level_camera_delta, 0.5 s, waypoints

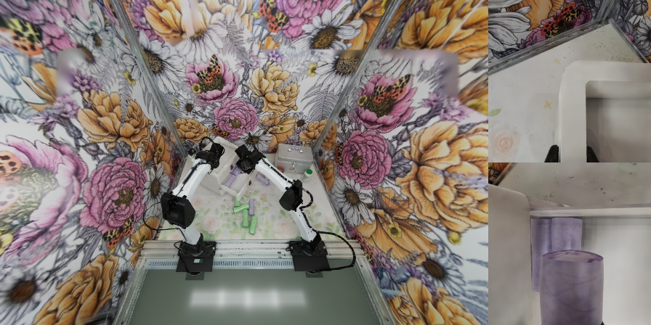R -8 712 564, -23 85 47, 78 45 -43, 24. L -256 640 515, -59 68 43, 50 -11 86, 17. Camera 901, 1 76 65, 100 -1 0

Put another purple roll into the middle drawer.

R505512513502503497486 L500500500500500500486
